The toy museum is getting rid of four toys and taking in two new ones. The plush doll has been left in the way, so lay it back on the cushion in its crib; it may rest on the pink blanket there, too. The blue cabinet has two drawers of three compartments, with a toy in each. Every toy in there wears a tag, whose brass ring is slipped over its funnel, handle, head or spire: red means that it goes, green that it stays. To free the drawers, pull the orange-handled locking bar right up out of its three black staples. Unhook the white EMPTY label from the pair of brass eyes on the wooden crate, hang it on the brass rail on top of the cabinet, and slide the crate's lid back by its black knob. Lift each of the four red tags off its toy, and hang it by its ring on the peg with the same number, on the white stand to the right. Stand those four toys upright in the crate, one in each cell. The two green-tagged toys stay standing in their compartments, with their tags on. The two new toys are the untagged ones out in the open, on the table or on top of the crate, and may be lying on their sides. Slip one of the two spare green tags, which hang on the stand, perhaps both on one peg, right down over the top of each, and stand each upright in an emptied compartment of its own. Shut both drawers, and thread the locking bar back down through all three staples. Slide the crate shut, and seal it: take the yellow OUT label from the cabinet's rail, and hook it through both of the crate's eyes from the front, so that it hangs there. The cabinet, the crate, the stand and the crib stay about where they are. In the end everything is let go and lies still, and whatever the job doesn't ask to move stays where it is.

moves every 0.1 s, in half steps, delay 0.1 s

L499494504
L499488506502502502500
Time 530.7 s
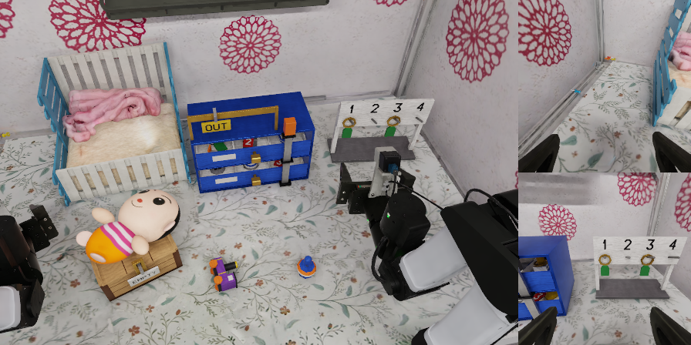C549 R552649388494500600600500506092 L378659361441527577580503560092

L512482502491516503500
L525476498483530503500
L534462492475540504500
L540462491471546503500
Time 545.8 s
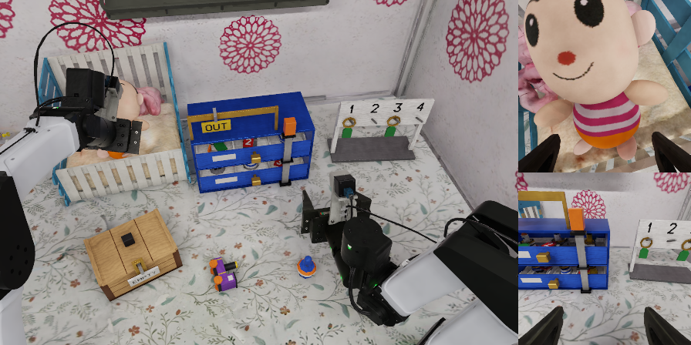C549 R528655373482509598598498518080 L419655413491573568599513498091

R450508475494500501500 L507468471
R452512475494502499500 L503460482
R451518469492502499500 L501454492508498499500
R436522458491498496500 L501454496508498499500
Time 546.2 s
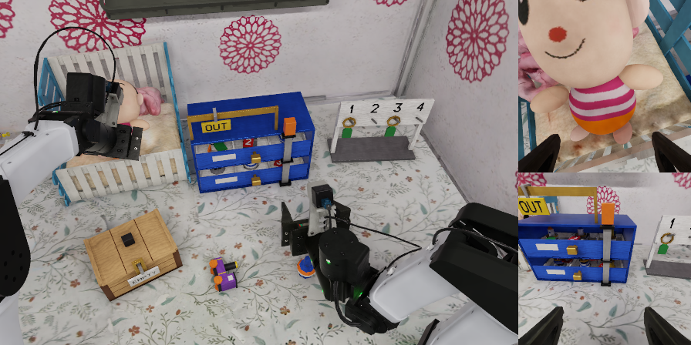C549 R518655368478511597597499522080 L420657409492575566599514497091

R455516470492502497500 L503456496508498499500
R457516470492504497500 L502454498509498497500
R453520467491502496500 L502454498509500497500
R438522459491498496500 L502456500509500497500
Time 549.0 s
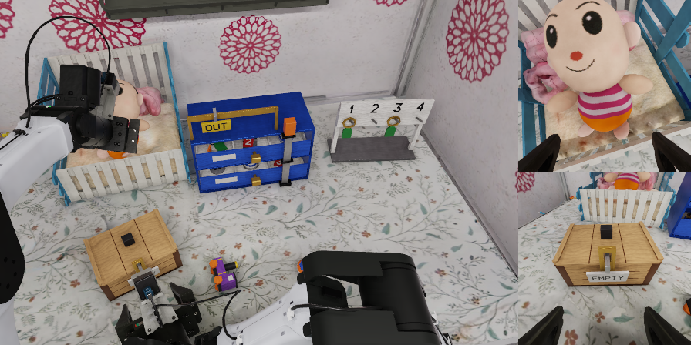C549 R449669326451534581586503551080 L420650409491572569599513498091

R491516519501502494500 L500506498
R493514519501502494500 L500506498
R492510521 L500506498
R494506523 L500506500
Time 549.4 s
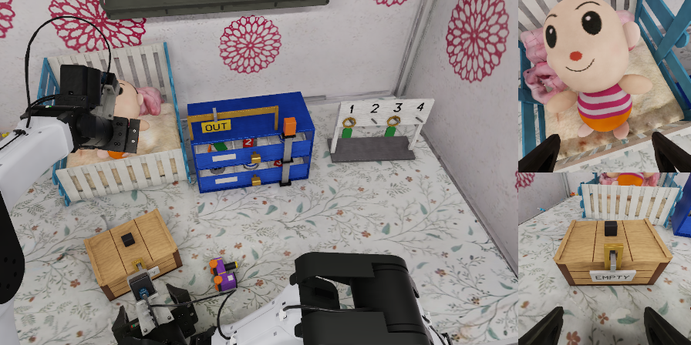C549 R448671327452535581586502551080 L420650409491572569599513498091

R494504521 L500506498
R496506522503502496500 L498504500
R495506517 L498504500
R496506511 L498504500
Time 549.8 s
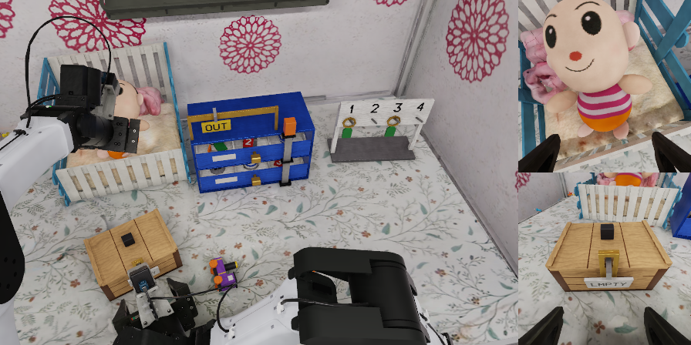C549 R448671330452535581586501550080 L420650409491572569599513498091

R495504507 L498504500
R495502505 L500504498
R495502505 L498504500
R495502505 L498504500
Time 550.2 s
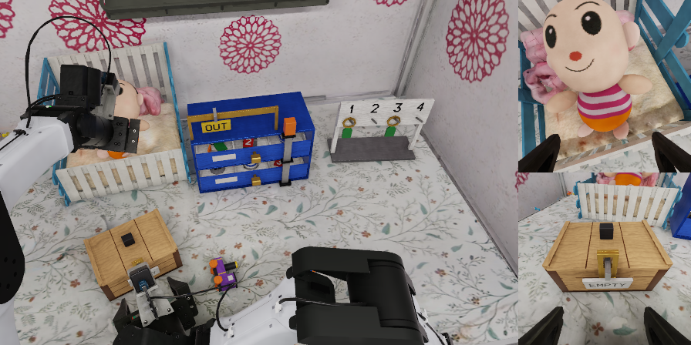C549 R448671330453535581586500550080 L420650409491572569599513498091

R497502506 L500504500
R499502504
hold
hold
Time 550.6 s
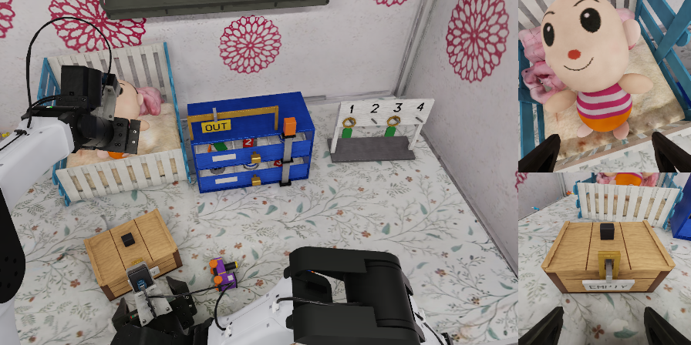C549 R447671331453535581586500550080 L420651409491572568599513498091

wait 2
R511504504502504498500
R521510506505506495500
R519520518516504501500
R517528529525504507500
R515528527521502506500
R502508523515502507500
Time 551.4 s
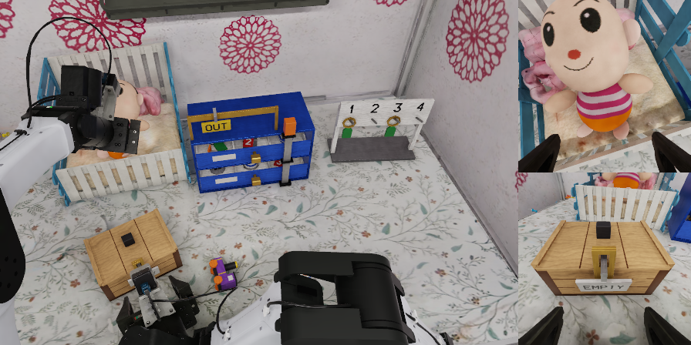C549 R449675333453530583587497550080 L420651409491572568599513498091

R485480516508500512500
R479474513504498513500
R481484513503498509500
R486492510
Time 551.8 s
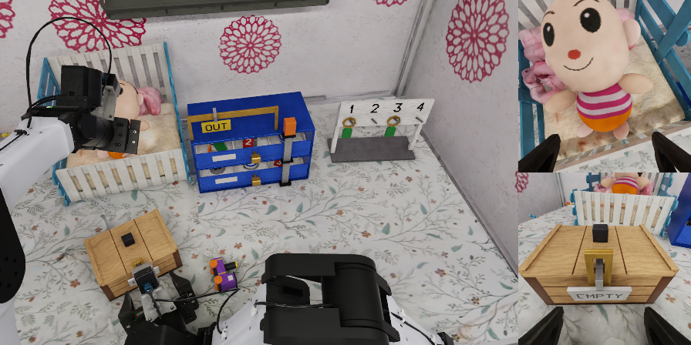C549 R447674336452523585587499549080 L420651409491572568599514498091

R486500508
R486504508
R488506512
R492506509
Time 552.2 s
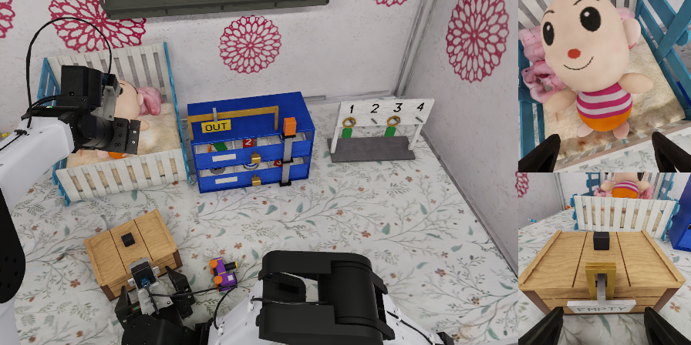C549 R445674338452523585587499549080 L420651409491573568599514498091

R493504503
R494502497
R495500495
R497502495
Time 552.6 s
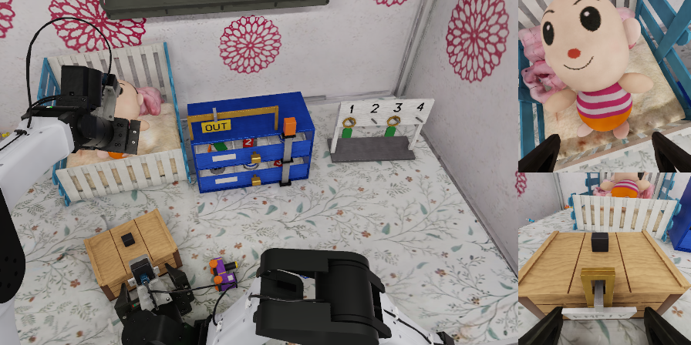C549 R445675339453523585587499549080 L420651409491573568599514498091

R497502495
R496502497
hold
hold
